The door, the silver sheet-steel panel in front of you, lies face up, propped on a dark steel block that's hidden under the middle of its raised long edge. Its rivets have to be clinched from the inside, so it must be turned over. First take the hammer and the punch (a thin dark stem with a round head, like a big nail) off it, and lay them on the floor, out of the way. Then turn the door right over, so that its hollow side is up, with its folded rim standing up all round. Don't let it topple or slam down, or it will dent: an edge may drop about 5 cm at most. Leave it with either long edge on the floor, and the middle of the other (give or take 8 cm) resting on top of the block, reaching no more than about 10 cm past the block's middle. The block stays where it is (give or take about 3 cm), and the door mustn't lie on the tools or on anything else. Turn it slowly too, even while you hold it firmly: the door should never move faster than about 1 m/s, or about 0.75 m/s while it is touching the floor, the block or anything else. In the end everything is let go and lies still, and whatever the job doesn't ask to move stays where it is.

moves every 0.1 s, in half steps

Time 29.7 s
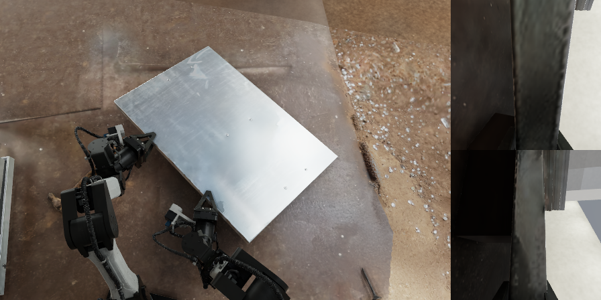C566 R491752324509513599510401513027 L447751372563526573517404520029

R505448505507500494500 L507450504506500492500
R511416510510500491500 L512418509510500489500
R516384515514502489500 L518384514515500484500
R520354522517502486500 L522354522518500481500
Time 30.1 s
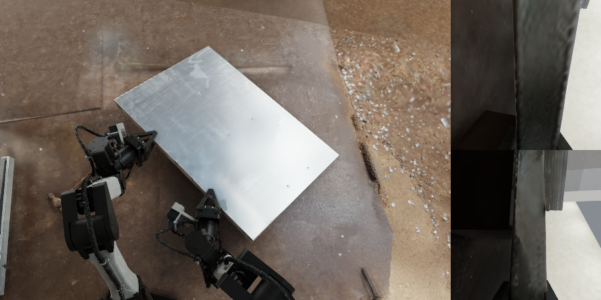C566 R493747325509512599508401512027 L449746372565523573514403519028

R517338527519502483500 L521338530522498480500
R518336531521500483500 L523332536524496480500
R516340533521498483500 L524334540524494480500
R515342536521494485500 L523336544522492480500
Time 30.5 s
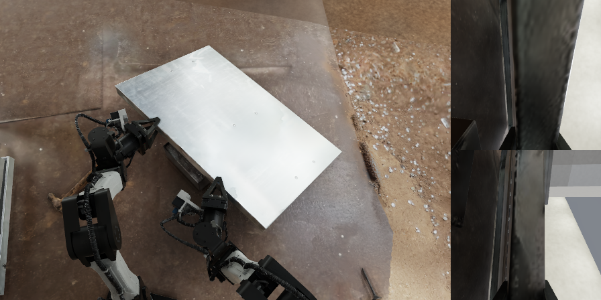C566 R499732329514507599502400506026 L453732375568515571508401513027

R511340538519492483500 L524334548522490480506
R510340543519490483500 L525334554522486480500
R511342547519490483500 L526334556522484480500
R513348548517488486500 L528340557520482479500
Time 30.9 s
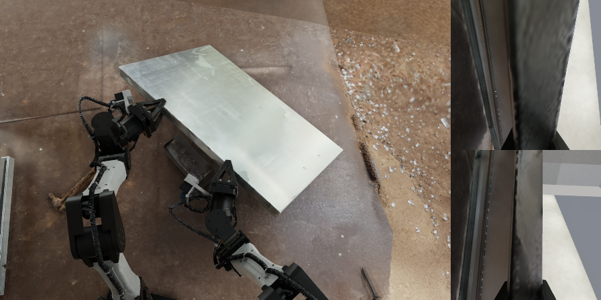C566 R507713336516499599495400500024 L461713382571504570501400504024

R516356550515486486506 L530346559518482479506
R520362551515486486500 L535354560518484479500
R525368552513486487500 L538360563518486479500
R526378556511486487506 L538368567516486480506
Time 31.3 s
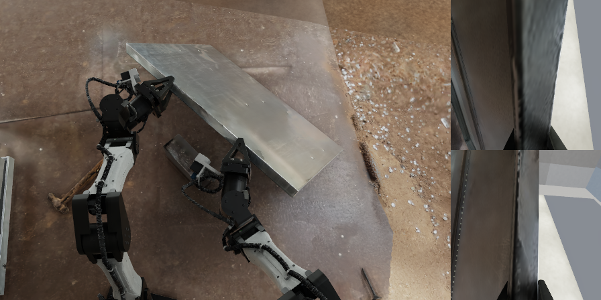C566 R515697344515492599489401494020 L469697390570496571495400499021

R529386555510486489500 L543374568516486482500
R536392557510488489500 L548380571516486482500
R539396559508488492506 L550386572514484482506
R545404559506488492500 L552392574514486482500
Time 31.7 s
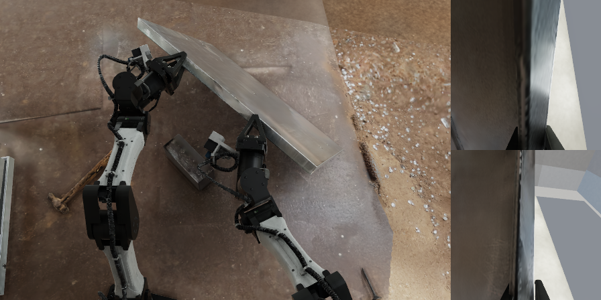C566 R524685354513488598485402490016 L478684401570490571491401495019

R548410563504490493500 L556396573512486483500
R527430543505490495506 L535418553510484483500
R500454525503492497500 L512440532507482486500
R481470509504492499500 L493458514505484488500
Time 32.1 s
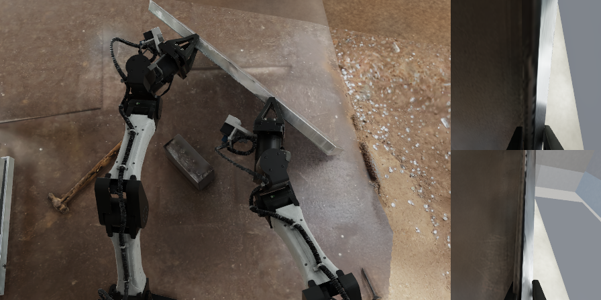C566 R532678360512487598483402489012 L486678407570487570489401492018

R477472506504492501506 L489460513505484488500
R477472506504492501500 L489460513505486488500
R477472506504492499500 L489462513505486488500
R479474505504492499500 L488464511508486490506
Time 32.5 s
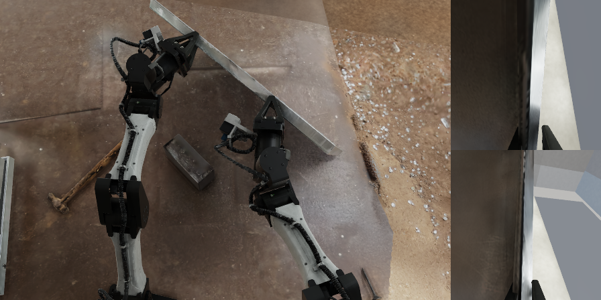C566 R532677361512487598484402489011 L485676408567486573487401493016

R480478503504494499500 L491474506509490494500
R482484500504494499500 L492480502507494496506
R483486498504494499500 L492480500508498498500
R487488497504496499500 L493482497508500500506
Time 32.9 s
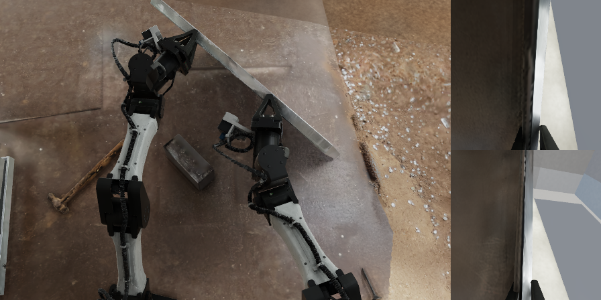C566 R530676361510487599483402489010 L485675410564484575485401492012

R491490498504496501506 L495482495508500500500
R495490497 L498484492508502500506
R498490499 L500484492506502501500
R498492499 L500486492506502501500
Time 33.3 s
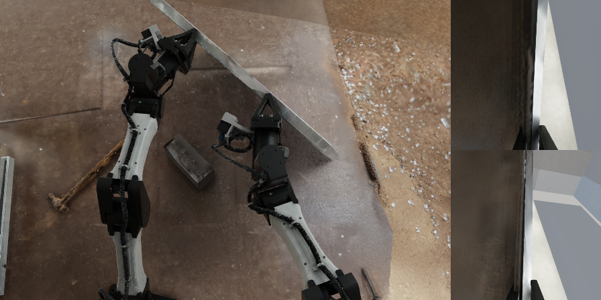C566 R529676361509487599483402489009 L485675410563483576485402491011

R500494498 L502488491
R500494498 L502490491
R500496498 L503490493
R500496498 L503490493
L501492494
L501492494
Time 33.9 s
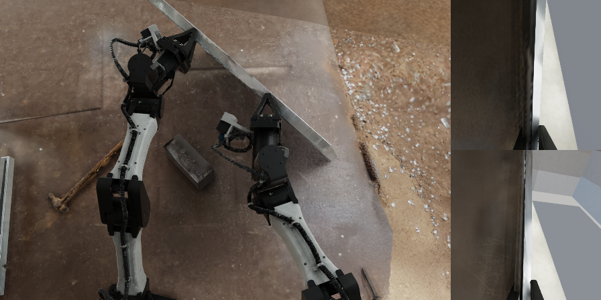C566 R529675361509486599483402488009 L484674410563482576485402490010

L501494494
L503494495
L503496495
L501496496
L501496496
L501496496
